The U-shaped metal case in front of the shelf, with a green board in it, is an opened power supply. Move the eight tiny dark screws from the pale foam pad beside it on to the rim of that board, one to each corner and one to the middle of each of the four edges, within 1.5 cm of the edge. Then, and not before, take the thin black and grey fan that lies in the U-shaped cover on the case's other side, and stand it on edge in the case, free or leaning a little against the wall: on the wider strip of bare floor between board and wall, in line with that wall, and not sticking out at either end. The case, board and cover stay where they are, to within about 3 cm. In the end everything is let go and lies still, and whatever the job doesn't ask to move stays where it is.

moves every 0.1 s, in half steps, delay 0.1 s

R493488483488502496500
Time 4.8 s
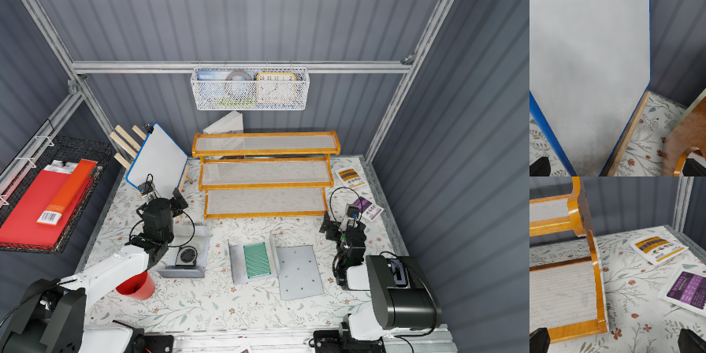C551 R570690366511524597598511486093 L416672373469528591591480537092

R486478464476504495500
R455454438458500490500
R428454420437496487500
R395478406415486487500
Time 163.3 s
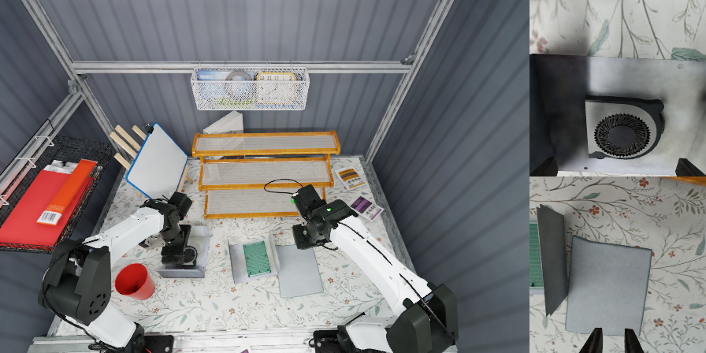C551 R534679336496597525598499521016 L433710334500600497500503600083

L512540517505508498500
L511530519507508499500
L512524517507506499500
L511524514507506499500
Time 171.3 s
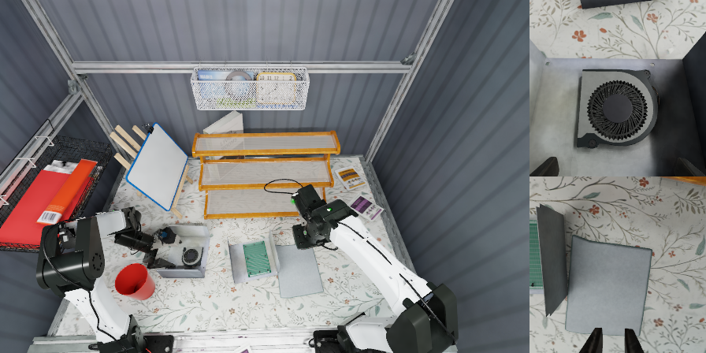C551 R534679336496597525598499521017 L428713338573568496496498400081

L501492503
L501494503
L499496502
L499498502
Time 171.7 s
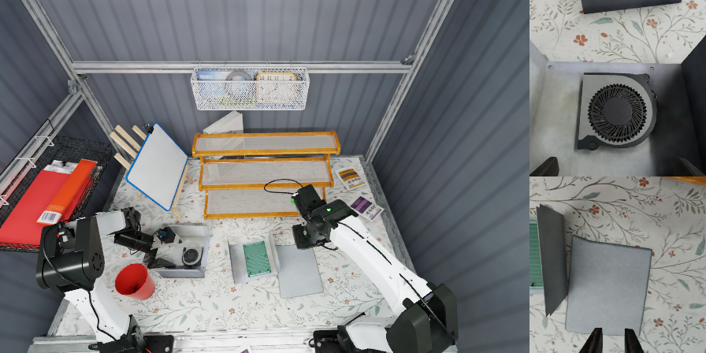C551 R534679336496597525598499521017 L428712338574568497497498400081

hold
hold
hold
hold
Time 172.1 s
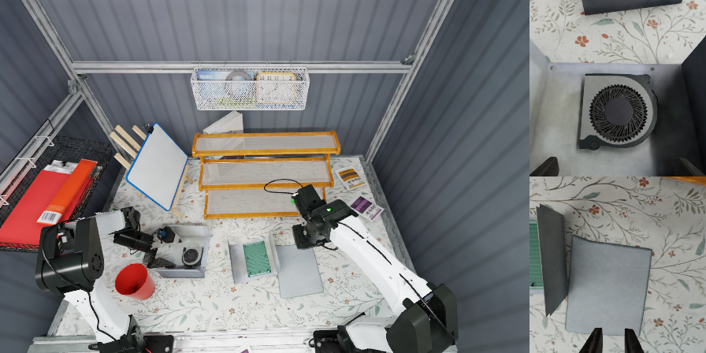C551 R534679336496597525598499521017 L428712339573568497497499400081

hold
L526494506503496479500
L553486511504492460500
L563500504503492454500
L563518493498494459500
L550536489495498473500
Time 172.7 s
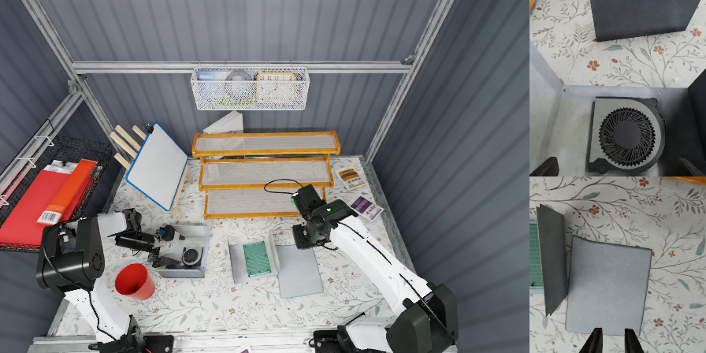C551 R534679336496597525598499521017 L434710340584555502501502400081

L537538489495500487500
L525536495497502496500
L521534495
L517528493
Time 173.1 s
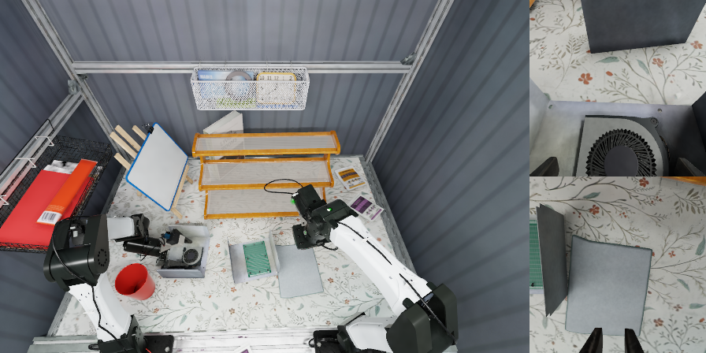C551 R534679336496597525598499521017 L439714339586551502501502400081

L511524492
L509520491494500499495
L507518490494502499495
L507518490496502500490
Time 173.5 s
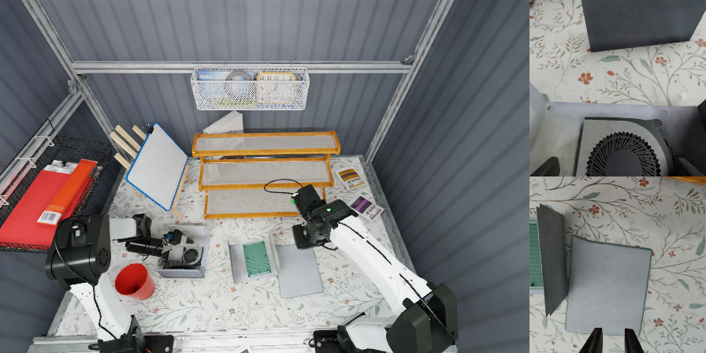C551 R534679336496597525598499521017 L439715339586551502501501400076

L507518490496502500490
L506516492498502499490
L504514497500502500490
L504514497501504503490
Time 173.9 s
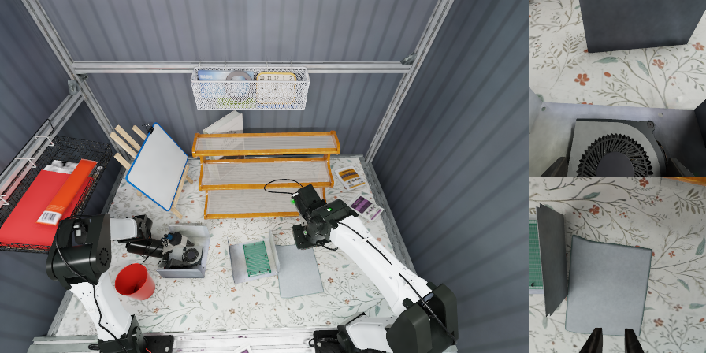C551 R534679336496597524598499521017 L440715339587549502502500400063

L502516492498504504490
L498516490496504507490
L495516487496504509490
L495516488496504509490
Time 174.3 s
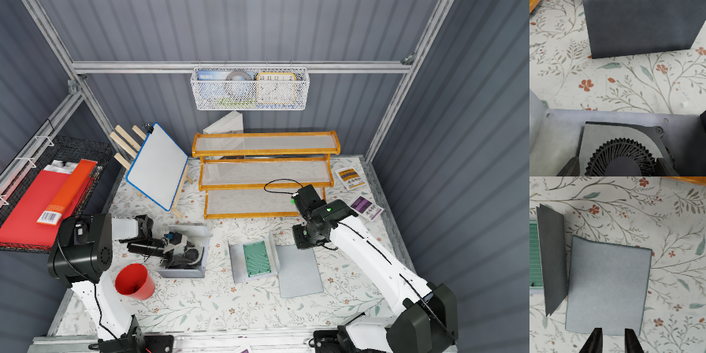C551 R534679336496597524598499521017 L441715339588548502502501400047

L494516490498504508490
L494514490498502508490
L493514492496502507490
L493514492498502508490
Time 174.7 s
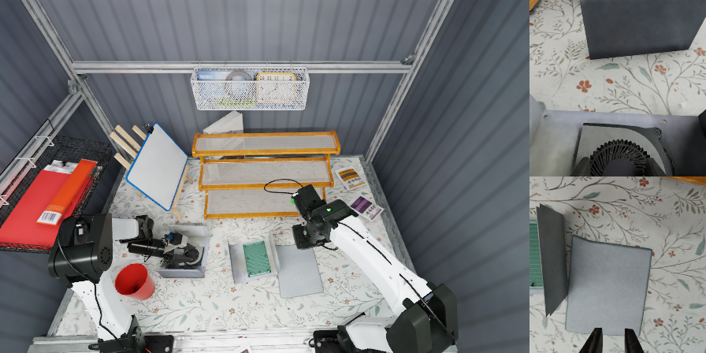C551 R534679336496597524598499521017 L441715339588547502502501400034

L493514492498502508490
L493514492496502507490
L493514492496502509490
L493514492496502509490
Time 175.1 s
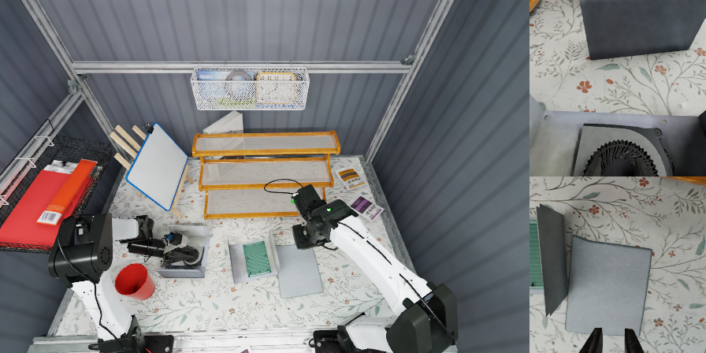C551 R534679336496597524598499521017 L441715339588547502502501400020

L493514492496502509490
L493514492496502509492
L493514492496502509494
L492514489494502508495
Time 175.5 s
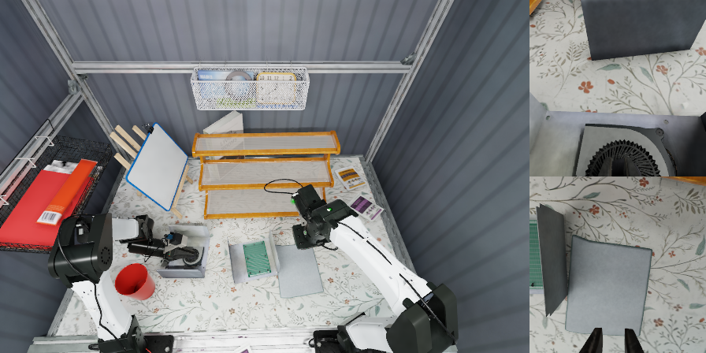C551 R534679336496597524598499521017 L441714340588547503502502400005

L493514488494502508500
L493514488494502508500
L493514488494502508500
L493514488494502508500
L493514488494502508500
L493514488494502508500
L493514488494502508500
L493514488494502508500
L493514488494502508500
L493514488494502508500
L493514488494502508500
L493514488494502508500
L494502490493502510500
L494488490493502510500
L495484488493508510500
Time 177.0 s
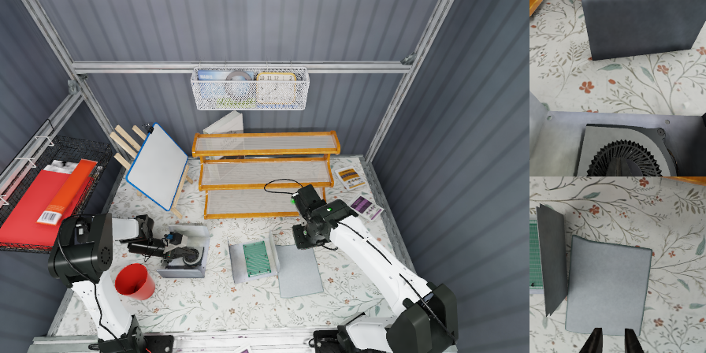C551 R534679336496597524598499521017 L441714340588548502501502400000

L495480488494512508500
L496480494498510504540
L497482496500506500540
L502482501500502496540
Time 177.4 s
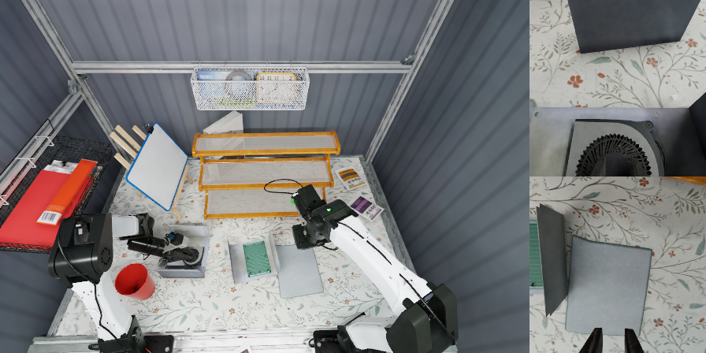C551 R534679336496597524598499521017 L440715337585553495496498400039

L502482510503500495540
L502482514504498496535
L501484516506498496516
L502484514505496494500
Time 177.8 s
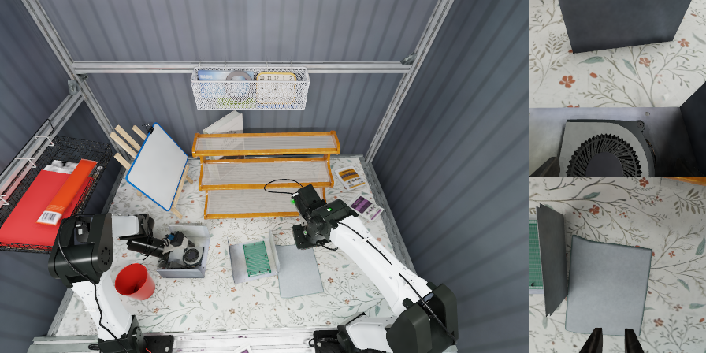C551 R534679336496597524598499521017 L440714336584553494495497400082

L503484513504496493500
L504484511504496493500
L505486509503498495500
L504488504503498495500
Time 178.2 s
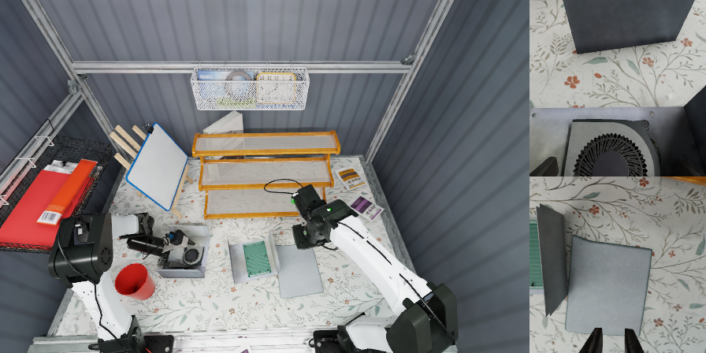C551 R534679336496597524598499521017 L440714338585553495495499400082

L503490504
L502492501
L503494499
L501496498
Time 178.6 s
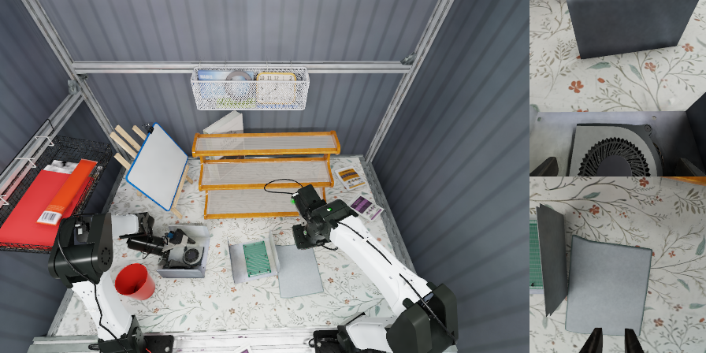C551 R534679336496597524598499521017 L441713338586551496496499400082

hold
hold
hold
hold
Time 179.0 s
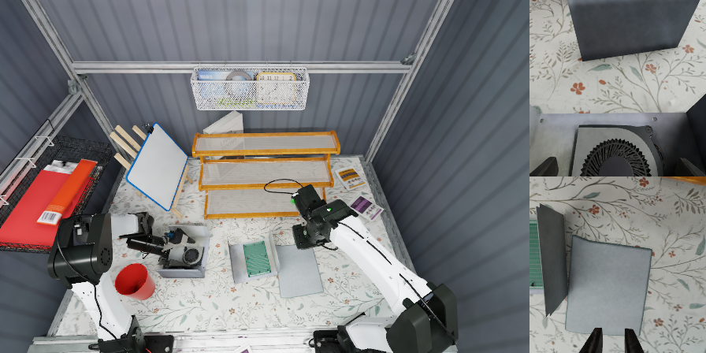C551 R534679336496597524598499521017 L441712338586551496496500400082

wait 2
L502508496
L505516498
L504520500
L504524502
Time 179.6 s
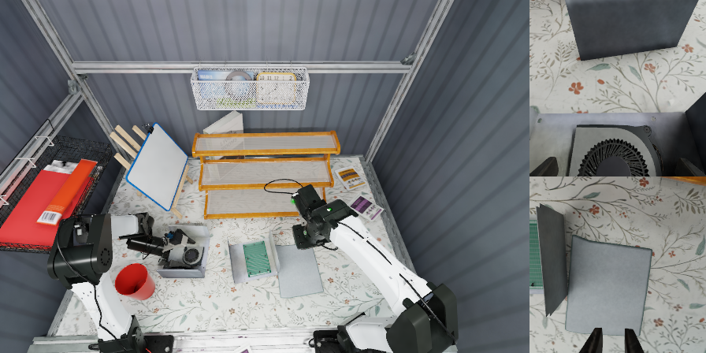C551 R534679336496597524598499521017 L441713338586551497496501400082

L504524502
L503524499
L504522497494500499500
L504520496494500499500
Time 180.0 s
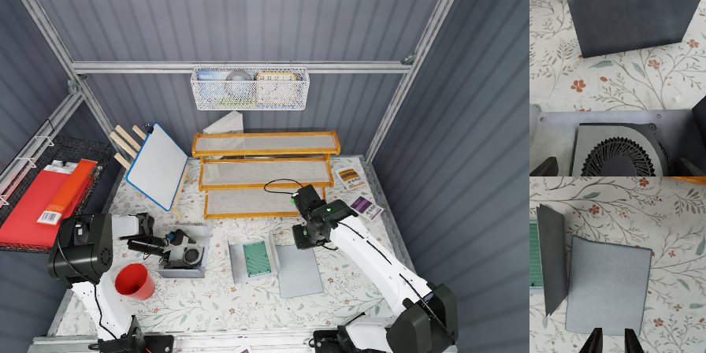C551 R534679336496597524598499521017 L441714339586552498496503400082

L504516496494500499500
L504516496494500499500
L503514495492500498500
L503514495492500498500
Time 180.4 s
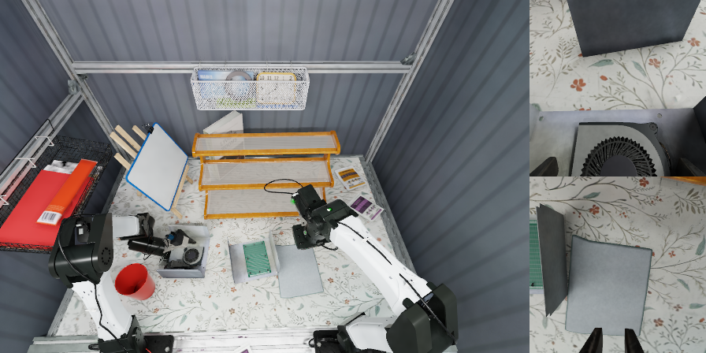C551 R534679336496597524598499521017 L441715339586552497496502400082

L502512496494500499500
L503506499
hold
hold
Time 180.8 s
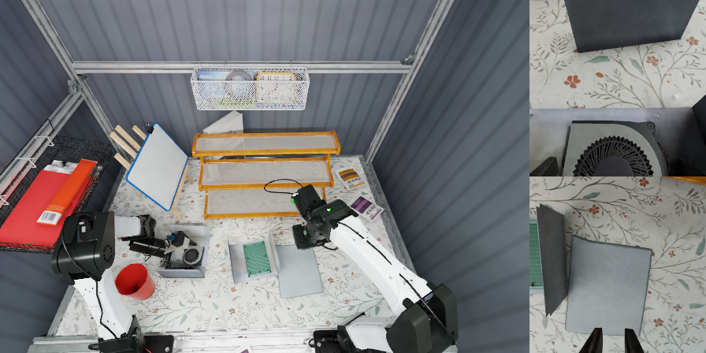C551 R534679336496597524598499521017 L441716338586551496495500400082

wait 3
L498502504
L499502502500500500495
L499502502500500500495
L498502504502500501490
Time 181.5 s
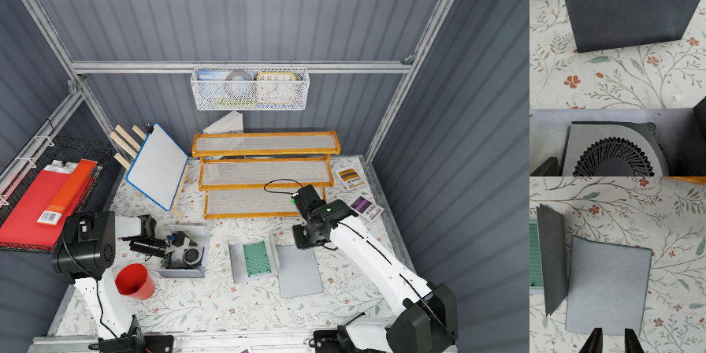C551 R534679336496597524598499521017 L441717338586551496496499400078

L499500502499500502490
L497500501499500502490
L497500501499500502490
L497500501499500502490
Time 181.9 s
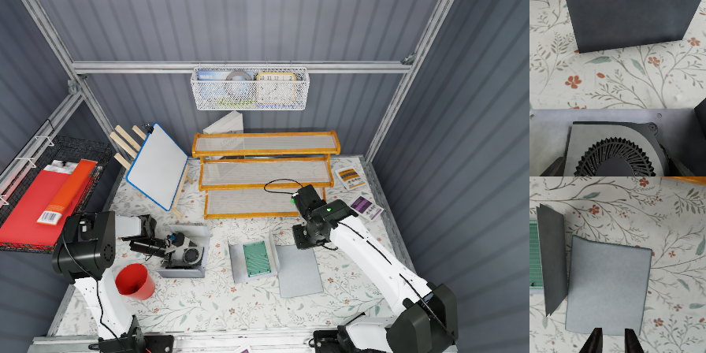C551 R534679336496597524598499521017 L441717338586551496496500400069

L498500499499500502495
L498502499499500502495
L498502499499500502495
L498502499499500502505
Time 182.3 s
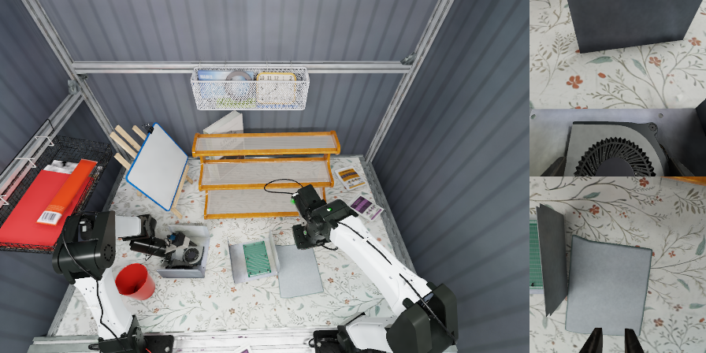C551 R534679336496597524598499521017 L441717338586551496496499400069

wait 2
L479498492497502530500
L458496486493506559500
L438476490495504587500
L426462497498500604500
L432460502500496603500
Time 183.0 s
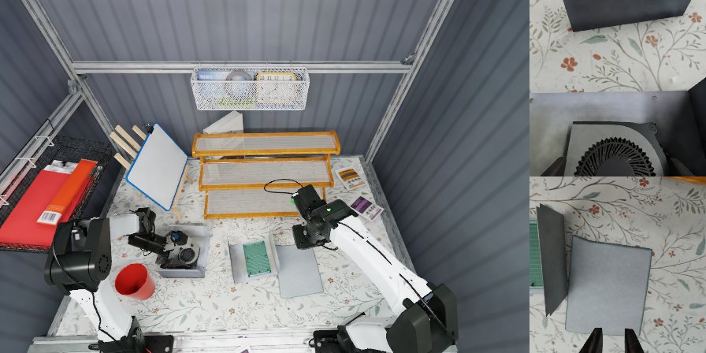C551 R534679336496597524598499521017 L436713338565575494493498400069

L439466506500492598500
L444474506500490594500
L445474508504488591500
L447470512509490589500
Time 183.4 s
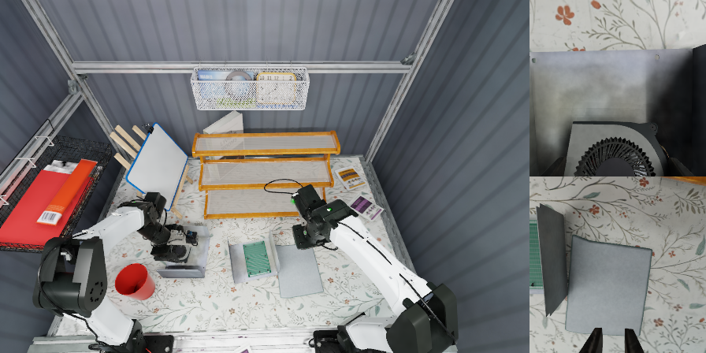C551 R534679336496597524598499521017 L430709339524597494493495400069

L452464516514492589500
L460464518514494585500
L467466517516494581500
L477480511509492572500
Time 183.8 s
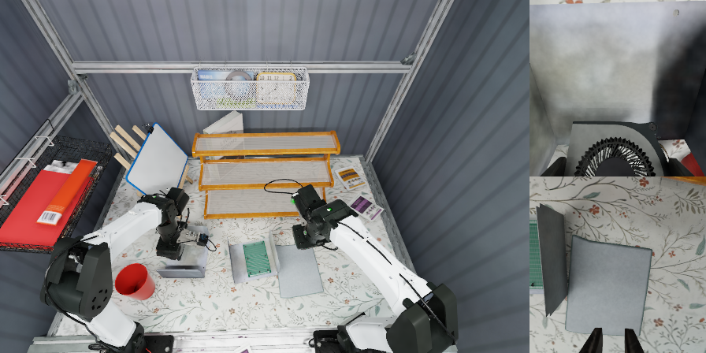C551 R534679336496597524598499521017 L427704341480598499493497400069

L485490504505492563500
L491494500503492548500
L495496497502494537500
L491500496503494530500
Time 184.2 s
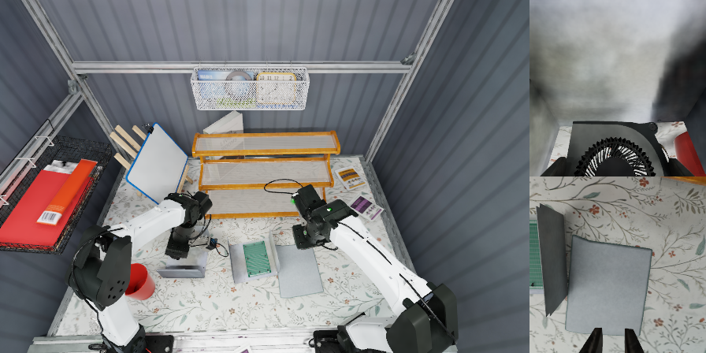C551 R534679336496597524598499521017 L428705340460592497496494400069

L489504499503496526500
L495512497501498521500
L501516498499498515500
L502508501502498510500
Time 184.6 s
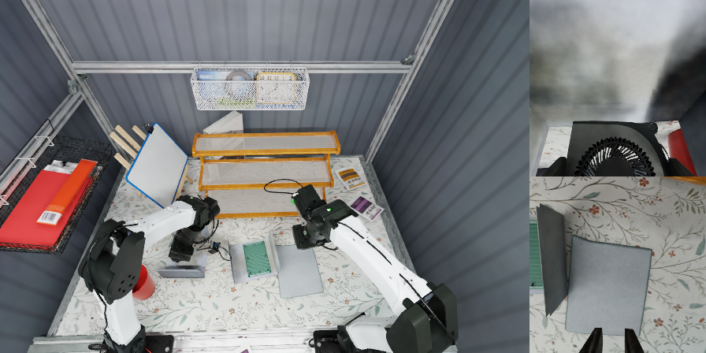C551 R534679336496597524598499521017 L428708338452587494498492400069

L498500504503500508500
L496494504504500504500
L496492504504502504500
L497492505
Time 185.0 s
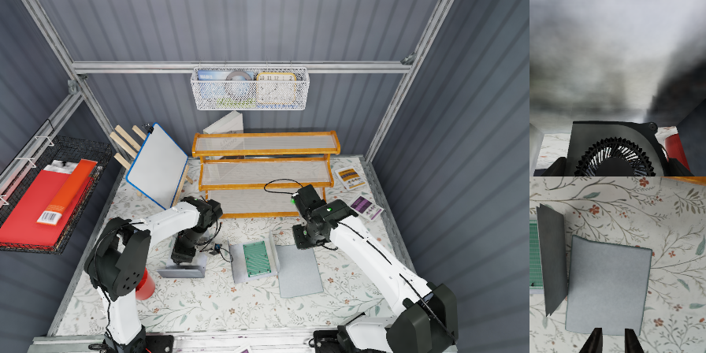C551 R534679336496597524598499521017 L428709338451587493499491400069

L497492505
L497494505
L498494504
L498494504
